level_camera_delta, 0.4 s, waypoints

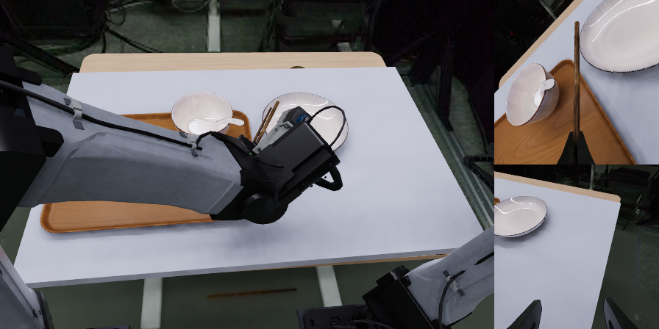R 415 433 353, -40 53 75, 89 0 46, 60. L 28 465 361, -6 58 81, 79 52 -31, 4. Camera 550, 4 80 59, 100 -5 0

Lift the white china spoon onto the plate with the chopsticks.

R501500500500500500499 L489505503497502498496
